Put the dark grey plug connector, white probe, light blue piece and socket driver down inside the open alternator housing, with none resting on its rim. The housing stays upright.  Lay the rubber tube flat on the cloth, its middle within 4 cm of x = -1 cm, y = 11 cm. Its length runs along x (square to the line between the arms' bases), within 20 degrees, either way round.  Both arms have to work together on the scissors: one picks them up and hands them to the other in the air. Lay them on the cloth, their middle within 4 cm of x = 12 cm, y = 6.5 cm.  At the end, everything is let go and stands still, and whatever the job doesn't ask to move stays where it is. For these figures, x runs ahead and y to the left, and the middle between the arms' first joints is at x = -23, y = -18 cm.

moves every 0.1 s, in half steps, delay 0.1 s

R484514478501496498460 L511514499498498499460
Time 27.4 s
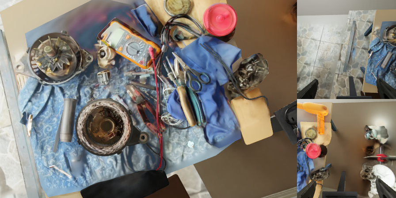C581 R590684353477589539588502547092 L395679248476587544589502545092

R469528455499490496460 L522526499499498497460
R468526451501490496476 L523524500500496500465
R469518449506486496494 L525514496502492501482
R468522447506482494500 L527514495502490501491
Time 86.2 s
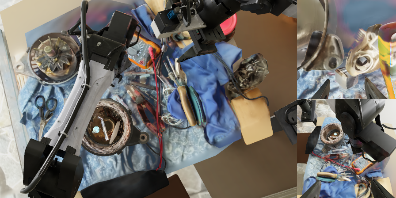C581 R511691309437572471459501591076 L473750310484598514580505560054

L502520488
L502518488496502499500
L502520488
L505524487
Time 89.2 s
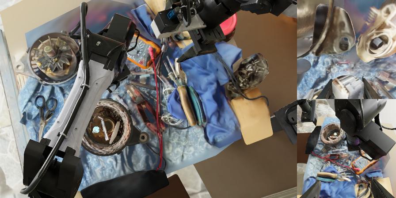C581 R511691309437572471459501591076 L473743303487599503588511547043

L513350456514552484490
L509364431511554487490
L506406413501552490490
L506440413496548494490
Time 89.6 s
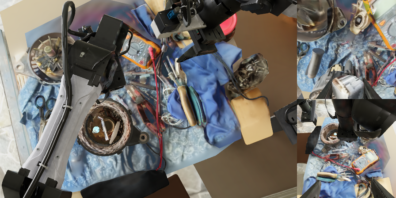C581 R511691309437572471459501591076 L474725293496600507597503525043

L505464424495540496490
L505490430495538496490
L503502436496536494490
L504504444498534493490
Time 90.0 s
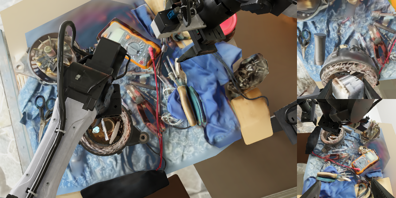C581 R511691309437572471459501591076 L473726279497600498600503506043

L505510466502526494490
L507512486508520494490
L507512498510514497490
L504506499508510496490
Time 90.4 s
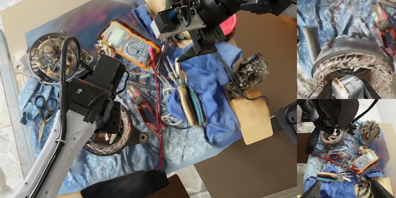C581 R511691309437572471459501591076 L473733273498600495600502496043

L506498502510508497490
L507494504510506497490
L506490506510506497490
L506488508510506497490
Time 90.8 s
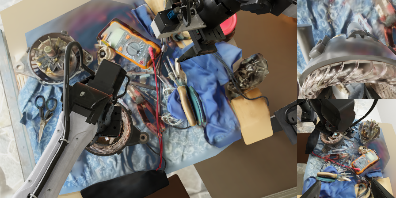C581 R511691309437572471459501591076 L473737272498600494600501493043

L504492508511504498490
L503492510511504498490
L501488511511504499490
L500484513511504499490
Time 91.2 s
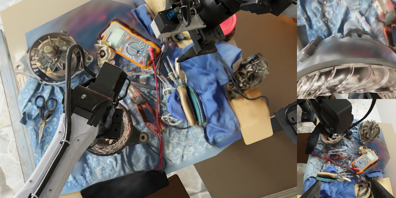C581 R511691309437572471459501591076 L474738271500600494600500492043

L499482515511502499490
L499480515511502499490
L499480515511502499490
L499480515511502499490
L499482515511502499490
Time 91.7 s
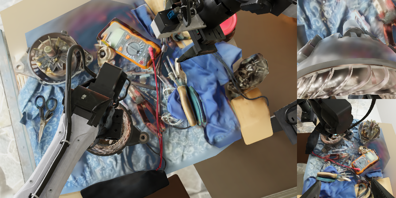C581 R511691309437572471459501591076 L474738272501600495600499491043

L499484510508500501490
L498488506
L499494504
L499496502
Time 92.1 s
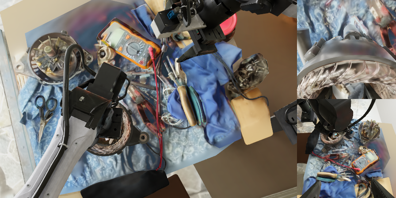C581 R511691309437572471459501591076 L474737273500600498600500491043

L501496503
L501496503
L501496503
L501496503
L501496503
L503496503
L503496503
L503496503
hold
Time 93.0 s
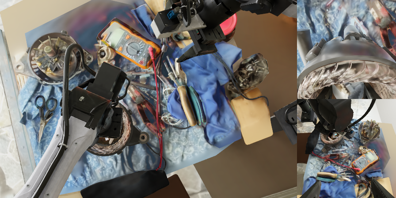C581 R511691309437572471459501591076 L474736273500600498600500491043

hold
hold
L500500500500500500514
L500500500500500500506
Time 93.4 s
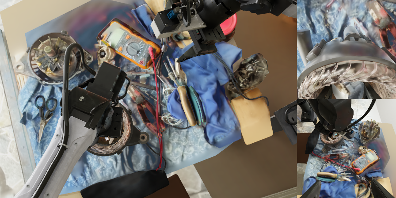C581 R511691309437572471459501591076 L474736273500600499600500491046

hold
L496502501
hold
hold
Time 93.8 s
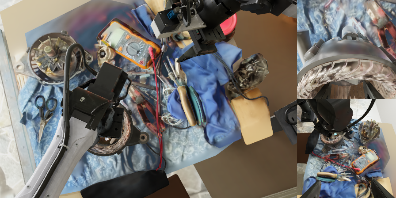C581 R511691309437572471459501591076 L475736273501600499600499490049

hold
L496468499499500497500
L496434499
L477404505505500487500
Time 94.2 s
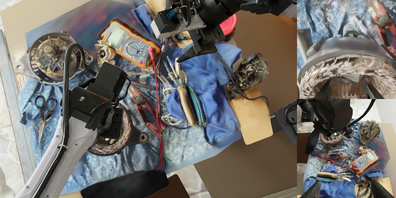C581 R511691309437572471459501591076 L474732272499600496600500491049

L461394510509500480500
L437428504507502479500
L431466504507506479500
L434498496500510481500
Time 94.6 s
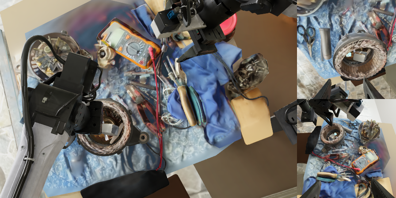C581 R511691309437572471459501591076 L463717275507600505600493495049

L435532486496512482500
L441552488496512482500
L442558484494512481500
L460570486496512480500
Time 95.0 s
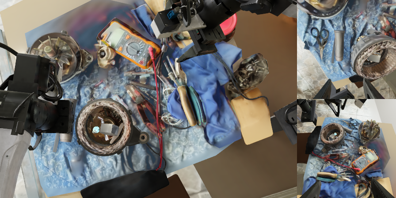C581 R511691309437572471459501591076 L449721275514599505599486496049

L477582488499512478500
L491584484496512480500
L500562481493512483500
L510556484494510485500
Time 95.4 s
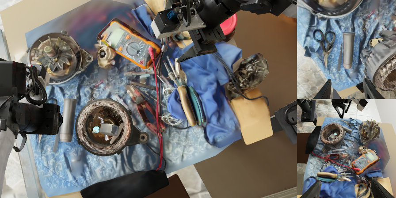C581 R511691309437572471459501591076 L444731275520598507598480494049

L519558488494508487500
L520562484491506489500
L518560483489506490500
L517558481488506492500
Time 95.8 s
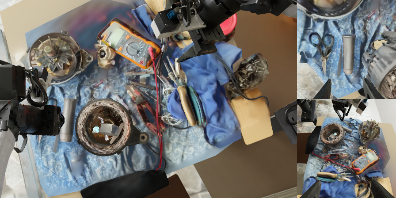C581 R511691309437572471459501591076 L445735276523597510597478491049

L517558481488506492500
L518558479486504491500
L518556479486504491500
L518556479486504491500
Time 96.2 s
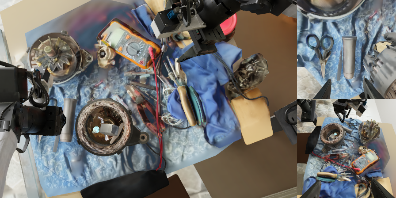C581 R511691309437572471459501591076 L445738277523597511597478491049

L518554479486504491500
L518548479486504493500
L516544478486504493500
L515540480486504493500
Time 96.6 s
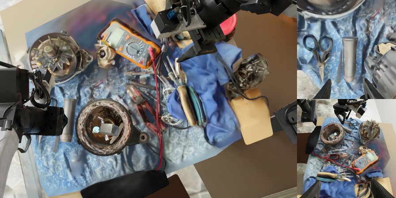C581 R511691309437572471459501591076 L445740277524597511597477491049

L515540480486504493500
L515538480487504494500
L515536480487504494500
L513530481489504494500
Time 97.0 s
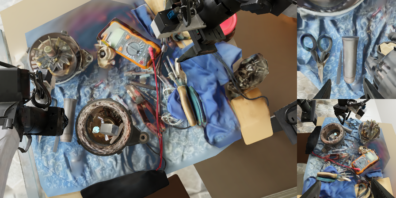C581 R511691309437572471459501591076 L446743275525597508597476492049

L510518489493504496500
L506508494
L504502499
hold
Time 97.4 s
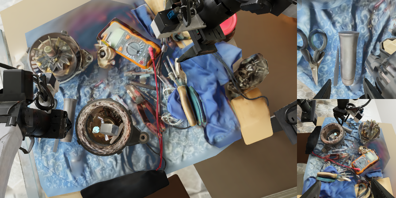C581 R511691309437572471459501591076 L447745274527596504596473491049

hold
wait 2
L504512495504500501492
L507522492506498502492
L505518487
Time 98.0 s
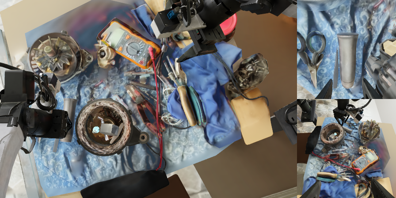C581 R511691309437572471459501591076 L448748274527596505596474490042

L503510491506498502500
L503506499509496503500
L503506497509496503500
L501494498508494503500
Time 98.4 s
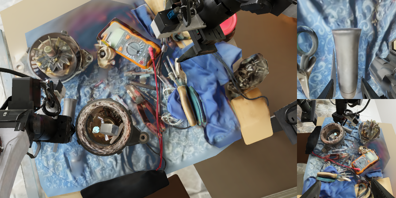C581 R511691309437572471459501591076 L449753272527596506596474488042

L497490501505494504500
L499492504505494504500
L501498504505494504500
L501504503505494504500
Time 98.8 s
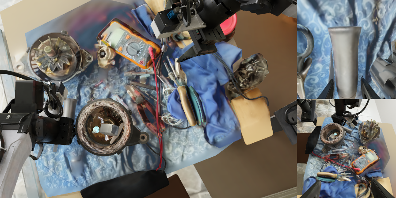C581 R511691309437572471459501591076 L450754272527596507596474488042

L499502502503496503500
hold
L497502497
L497502497
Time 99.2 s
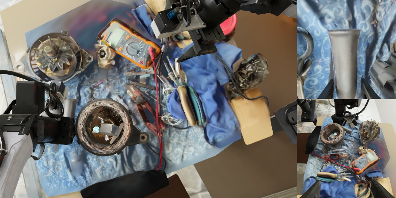C581 R511691309437572471459501591076 L450754272527596509596474488041

L497502497
L497502497
L497502497
L497502497
L497502497
L497502497501496503483
L497502497501496503483
L499502496499496502491
L499500496499496502491
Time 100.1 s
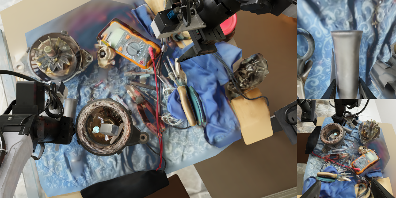C581 R511691309437572471459501591076 L450754273526596510596475488034

L498500495499496502491
L499500496
L499500496
L499500496
L498500495
L498500495
L499500496
L499500496
L498500495
L491482478499492502490
L483464463499486502490
L477458444499470502490
L475452445504458501490
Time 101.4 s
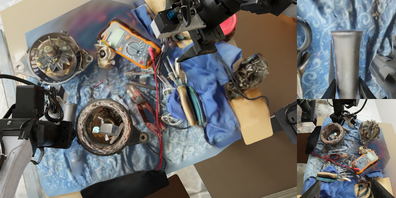C581 R511691309437572471459501591076 L450753267526596507596474491034

L469456447508446503490
L468462447506442502490
L469472443503438503490
L468476445503438503490
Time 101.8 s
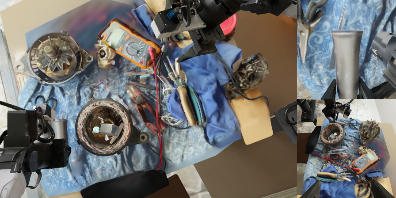C581 R511691309437572471459501591076 L447748256524596515596474513034

L468486445503438503490
L468492451503442503490
L473496468501454503490
L477504481503468503490
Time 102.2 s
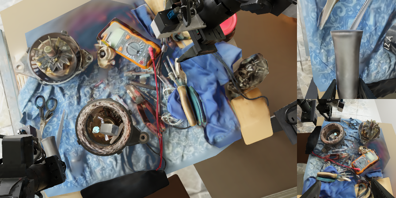C581 R511691309437572471459501591076 L445748247520596520590474535034

L480512491503478503490
L481514494503484503490
L482508498505488504490
L484506499505490504490
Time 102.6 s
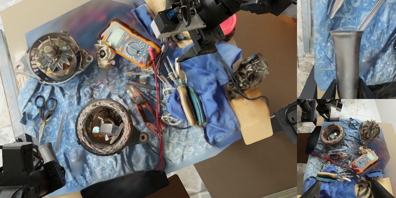C581 R511691309437572471459501591076 L444751245519596520588474540034

L484506499504490506490
L484506499504490506490
L484506499505490504490
L485502501505490504490
